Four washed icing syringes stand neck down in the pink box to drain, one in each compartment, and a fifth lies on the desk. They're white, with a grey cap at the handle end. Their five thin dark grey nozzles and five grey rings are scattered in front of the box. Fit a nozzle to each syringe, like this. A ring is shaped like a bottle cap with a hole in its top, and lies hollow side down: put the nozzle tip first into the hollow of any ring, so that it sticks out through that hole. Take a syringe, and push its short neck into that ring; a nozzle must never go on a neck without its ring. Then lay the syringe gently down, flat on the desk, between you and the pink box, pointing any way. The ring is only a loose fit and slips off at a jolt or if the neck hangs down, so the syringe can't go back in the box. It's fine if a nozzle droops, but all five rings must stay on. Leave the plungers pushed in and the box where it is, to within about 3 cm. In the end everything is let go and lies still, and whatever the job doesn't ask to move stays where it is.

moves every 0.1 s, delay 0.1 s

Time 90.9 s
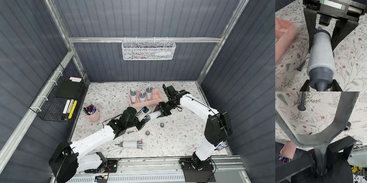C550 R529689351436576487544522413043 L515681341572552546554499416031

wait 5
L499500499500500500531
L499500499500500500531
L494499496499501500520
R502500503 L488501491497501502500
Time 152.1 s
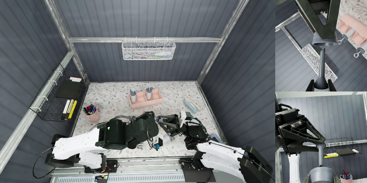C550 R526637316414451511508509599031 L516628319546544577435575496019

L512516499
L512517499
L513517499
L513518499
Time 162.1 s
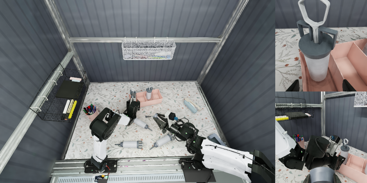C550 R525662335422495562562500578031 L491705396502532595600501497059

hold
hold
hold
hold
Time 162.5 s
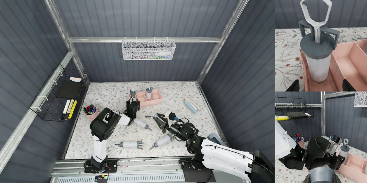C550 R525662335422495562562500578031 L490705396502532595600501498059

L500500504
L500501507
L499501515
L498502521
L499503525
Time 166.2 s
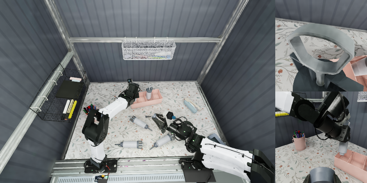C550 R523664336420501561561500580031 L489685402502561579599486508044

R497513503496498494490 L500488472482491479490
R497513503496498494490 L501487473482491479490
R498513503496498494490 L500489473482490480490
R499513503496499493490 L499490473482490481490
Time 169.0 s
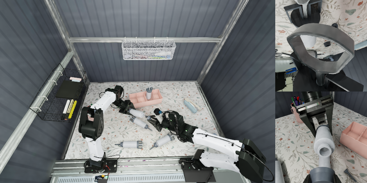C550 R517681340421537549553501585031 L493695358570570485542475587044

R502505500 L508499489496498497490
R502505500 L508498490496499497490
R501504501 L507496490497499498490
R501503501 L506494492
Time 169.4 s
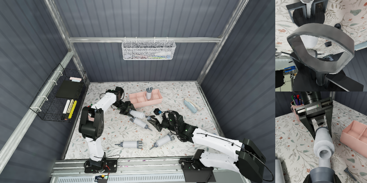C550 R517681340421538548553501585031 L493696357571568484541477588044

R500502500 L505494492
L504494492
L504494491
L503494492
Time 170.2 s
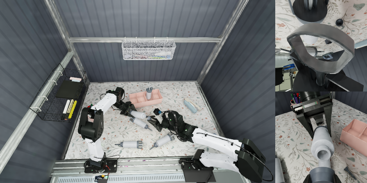C550 R518682340422540548552501585031 L495695356573567484540478589044

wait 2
L502500498
L504500497
L508500494
L511499493
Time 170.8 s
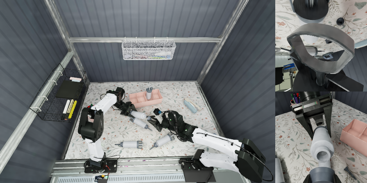C550 R518682340422540548552501585031 L496695355573567483540479589044

L512498494
L513497496
L511498498
L509498500
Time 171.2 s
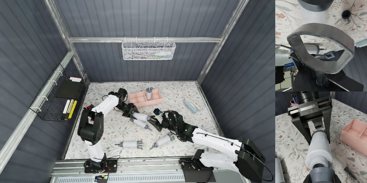C550 R518682340422540548552501585031 L499694351572567482541479589044

L508499499
L507499498
L507500497
L508501497
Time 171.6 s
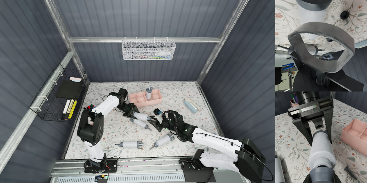C550 R518682340422540548552501585031 L500694352572567484539479590044

L508502497
L509502496
L509501496502502498490
L509500496502502498490
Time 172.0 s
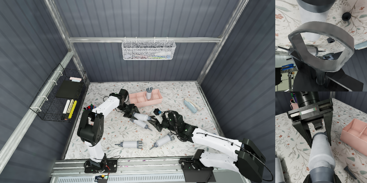C550 R518682340422540548552501585031 L501696351572568484539480590043

R500498501500500499490 L508499498502502499490
L509498497503502500490
R500498501498500496490 L509495497504503502490
R499499500497500495490 L509493497505503504490
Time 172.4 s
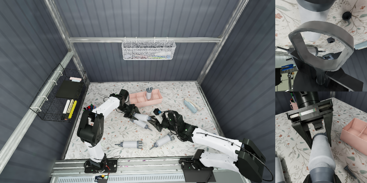C550 R518682340422541548553501585031 L501696351572568485539480590043

R499499501496500493490 L510490497506504505490
R500499501496500493490 L510488497507504506490
R499499501498500495490 L510489497505504504490
R499498501499500496490 L510489496504504503490
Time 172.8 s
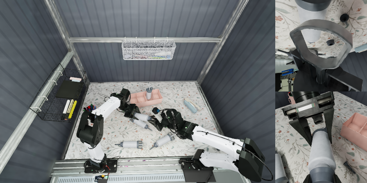C550 R518682340425549545553502585031 L502695351567573488540478589043

R499499501499500496490 L509490495503504502490
R498498501 L508491496503503501490
R498498501 L507492496502503500490
R499498501 L504494498502503500490
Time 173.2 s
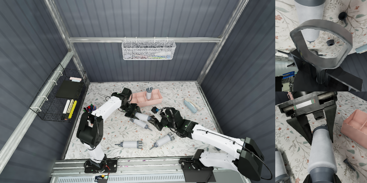C550 R518682340427552544553502585031 L503694351565575489542477588043

R499498501 L501496500
R499499501 L501496501
R499498502 L501496501502503499490
R500499502 L501496502502503499490
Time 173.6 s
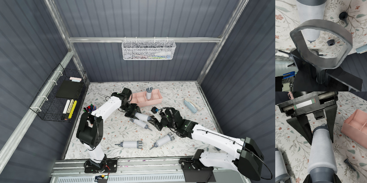C550 R518682340427553544552502585031 L503693350565575488542477588043

R500499502 L502496502
R501499502 L502496501
L502497501
L502497501
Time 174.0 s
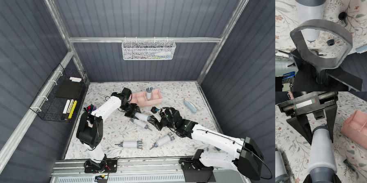C550 R518682340427553544552501585031 L503693351565575489542477588043

L502497500
L502498500
L502500499
R501502500 L502500498
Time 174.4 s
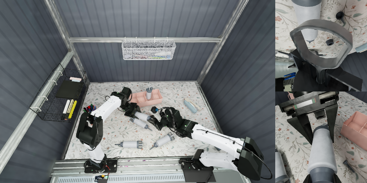C550 R517681340427552544552501585031 L502692351564576490544475586043

R501502499 L502501498
R501502499 L502501498
R501502500 L502501498
R501502500 L502501498
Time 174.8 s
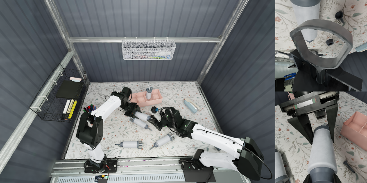C550 R517681340427552544552500585031 L502692352564576489544475586043

R501502500 L502501498
L502500498
L501500498
L501500498
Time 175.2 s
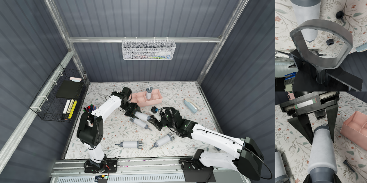C550 R517682340427552544552500585031 L503693351564576489544475586043

L501500498
R501501499500500500532 L501500498
R501501499500500500532 L501500498
R505498496499499500520 L499501501
R508495491 L497502506501498501490
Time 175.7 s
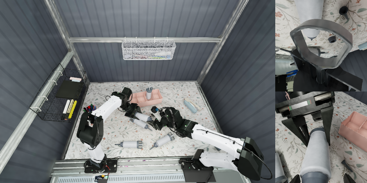C550 R518681341428552546554500584062 L503692350565574486546476586043

R517489485 L493505506501497502490
R525485480498498500500 L489510506501496505490
R528487478497497498500 L480520503500493510490
R526493477496495496500 L473530497499491515490
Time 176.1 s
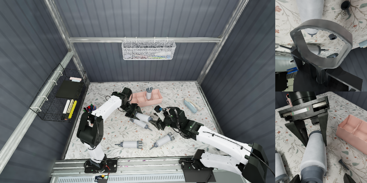C550 R523675339427548549555499583062 L504692348567572484546477586043

R518504481495493493500 L468537490498488519490
R511508484494491492500 L467536489500486522490
R506509486495491493500 L470528494503487521490
R503509487495490494500 L471529496504487522490
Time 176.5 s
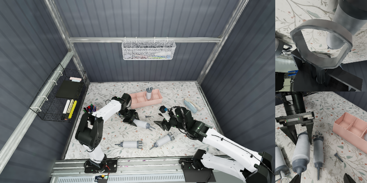C550 R529673337429552549555497583062 L498702340559578479543492590043

R502510488496490493500 L471533496504486523490
R500509489496491495500 L473529500505488521490
R500509490496490494500 L476529504507489520490
R500509491496490494500 L478529509509490520490
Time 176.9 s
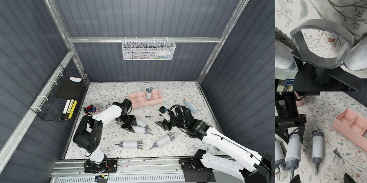C550 R530675337431556546552494585062 L494710333547585479537503593043

R501510492496489493500 L480530511510492520490
R501510491496489493500 L482528514511493519490
R501510490495489492500 L485524518511494516490
R501510490495489493500 L485524518510494514490
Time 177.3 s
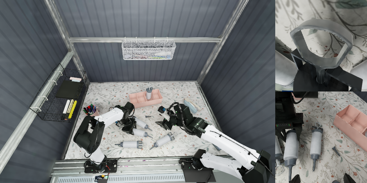C550 R531677338433560543548491587062 L493716331539590481535504594043

R501510490495488493500 L485523516508494513490
R502511490495488493500 L485521515508494512490
R501511489495488493500 L487519514507494511490
R501510489495489493500 L488518514507495510490
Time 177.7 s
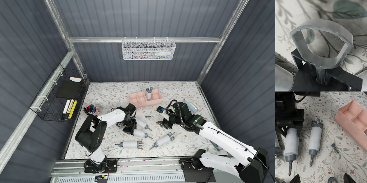C550 R532679340436566539541487590062 L493720332534593484534504594043

R501510489495489493500 L488516513507495510490
R502511489495489493500 L487515513507495510490
R502511489494489493500 L486513513507495509504
R502511489494489493500 L485512513506495509500
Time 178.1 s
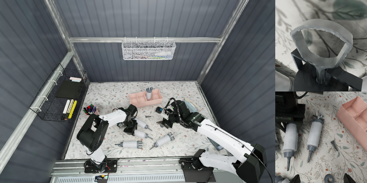C550 R533681341439571535535484592062 L494722332532593485534503594043

R502510489494489493500 L485511513506495509500
R502510489494489493500 L485510512506495509500
R503510488494489493500 L485509513506495509507
R503511488494490493500 L485509512506496509500
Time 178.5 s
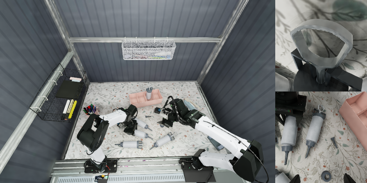C550 R534683342443575532528482594062 L494723332532594485533503594043

R503511488494490493500 L485508512506496508509
R503511489493490493500 L486508511506497508500
R504511490494491493494 L486507511506498508514
R505511490494491493494 L486507509506498508500
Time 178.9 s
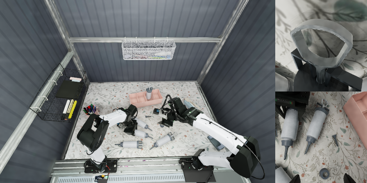C550 R534685342446579528521481596061 L494723333532594486532503595046

R506512490494491492500 L488501507504499507508
R506511491494491492500 L491494506503499505500
R506511491494492492500 L492481505503499505500
R507511490494492492500 L493469505503499504500
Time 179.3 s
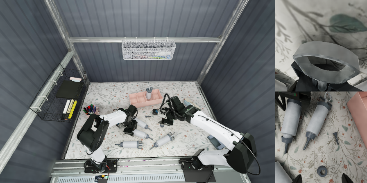C550 R535687343450583525514480597056 L492724333528595488531502595056

R507512490493492492500 L495458508504500503500
R507512490493492491500 L495451508505502502500
R507512490493492491500 L495459507505507502500
R507511489494492491500 L495468505505512503500
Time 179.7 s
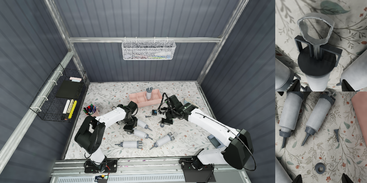C550 R536690344455587522507479597056 L493714336529595490532500595057

R507511489493492492500 L496481506506518503500
R507512489493492492500 L498488509508523502500
R507512489493492491500 L499495512509526502500
R508512488493492491500 L500499514510528502500
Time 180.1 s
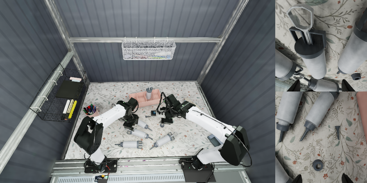C550 R537692345461590520501478598056 L494708337529595490546495589057

R508511488493492491500 L501499516510529501500
R508511488493492491500 L502498517511529500500
R507511488492492491500 L503497517512530500481
R507512488492492491500 L503497517512530500481
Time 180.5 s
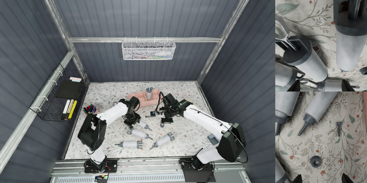C550 R538694347467593519494478597056 L496709340528595489567489573052

R508512487492492491500 L504497517512530500490
R508512486492492491500 L504497518512530500500
R508511486492492491500 L504498517512530500500
R507511486492492491500 L504498517512530500500
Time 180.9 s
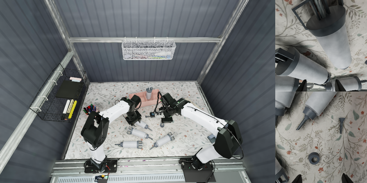C550 R539696348473595517488479597056 L498709344529595489584481552038

R507511486492492491500 L505498517512530500500
R507511485492491491500 L505498517512530500500
R507511485492491491500 L505498517512531500500
R506511485492491491500 L505498517512531500500
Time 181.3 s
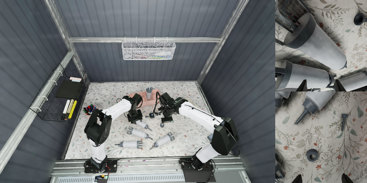C550 R540698350479597516481480596056 L501710347529595489593475526038

R506511485491492491500 L505497517512531500500
R507512485491492490500 L505497517512530500500
R508512485491492490500 L505497517512530500500
R508511484491492490500 L505498518512530500500
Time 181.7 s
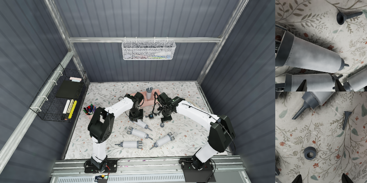C550 R541700351485598516475481595056 L503710350528595489596471497038

R508511484491492490500 L505498518512531500500
R508511484491492490500 L505499517512531499500
R508511484491492490500 L505498517512531499500
R509511484491492490500 L505498517512531499500
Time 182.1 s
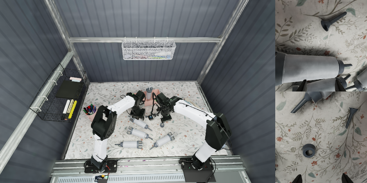C550 R542702352492599515469483593056 L506711354528595489590470469038

R509511484491492490500 L506498518512531499500
R509511484491492490500 L506498518512531499500
R509511484491492489500 L506498517512531499500
R509511484491492489500 L506498516512531499500
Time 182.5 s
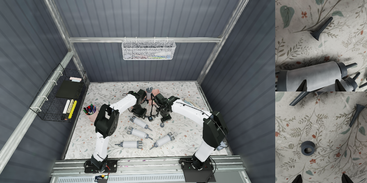C550 R543704353498599515463485592056 L508712358528595489577471443038

R509510484490492489500 L506498516512530499500
R510510484490493489500 L507498517512530499500
R510511484490493489500 L507499517512531499500
R511511483490493489500 L507499517512531499500
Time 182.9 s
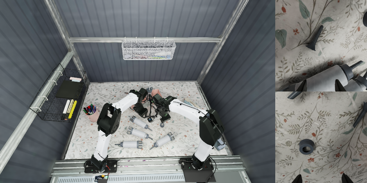C550 R543706354505599515457488590056 L511712361528595489557474422038

R511513482490493490500 L506500516511531499500
R510515482490493491500 L506501515511530499500
R509516482490495492500 L504504513510525500500
R508517481490496494500 L502505510508520500500
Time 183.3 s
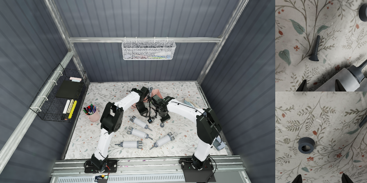C550 R544709355510598515453491588056 L513713365528595489533480408038

R507517481490497495500 L502505509507515500500
R508515480490497495500 L502503510506511500500
R508516478490497495500 L502503510506508500500
R509516477489497495500 L502504510506506500500
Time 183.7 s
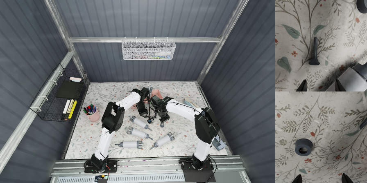C550 R544710356511598516452491587056 L513716365527595488521482404038

R509516477489497495500 L502505510505505500500
R509514478489498495500 L501505509505504501500
R509512478489498495500 L500505507504503501500
R509512477489498495500 L500503507504503501500
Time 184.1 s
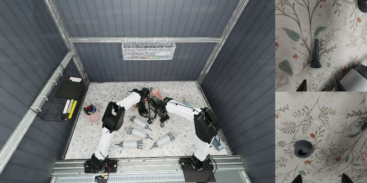C550 R544712356511598517451491587056 L514717365528595488518483403038

R509511477489498495500 L499501506503502501500
R509511477489498496500 L499501505503502502500
R509509478490498496500 L499502505503502502500
R508506482492499497500 L499501505503502501500
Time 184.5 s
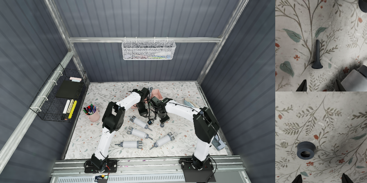C550 R545713354513598514450494587056 L514717366527596489517484403038

R504502488494499498500 L500500505
R501501492496500499500 L500499504
R500500496 L500498503
L500498502
